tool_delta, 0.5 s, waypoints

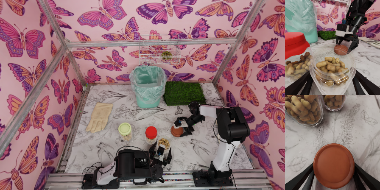R 232 876 401, -60 78 -17, -30 -2 96, 82. L 111 831 278, 42 11 90, 91 0 -42, 84. Camera 893, -1 77 63, 100 2 0

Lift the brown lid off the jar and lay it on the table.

R494496505499500502461 L496508498494497501458
